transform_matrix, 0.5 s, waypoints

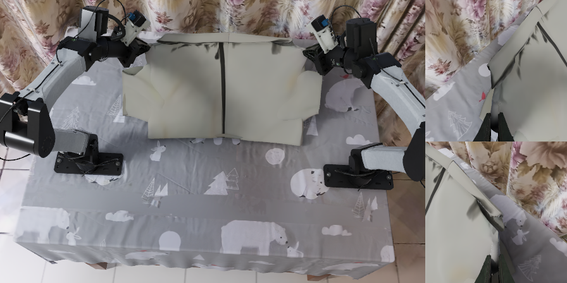R 292 -223 207, 55 61 -57, 74 -67 0, 9. L 293 241 194, 49 -64 -58, -80 -61 0, 9. Camera -449 10 1144, 43 2 -90, 5 -100 0
right matrix: 0.380 0.743 0.551 0.292 0.423 -0.670 0.611 -0.223 0.823 0.001 -0.568 0.207; gripper: 0.009
left matrix: 0.350 -0.796 0.494 0.293 -0.467 -0.606 -0.645 0.241 0.812 -0.005 -0.583 0.194; gripper: 0.009

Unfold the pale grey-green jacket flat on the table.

right matrix: 0.298 0.751 0.589 0.290 0.383 -0.659 0.647 -0.219 0.875 0.033 -0.484 0.256; gripper: 0.000
left matrix: 0.265 -0.805 0.531 0.289 -0.423 -0.592 -0.686 0.234 0.867 -0.043 -0.497 0.245; gripper: 0.000
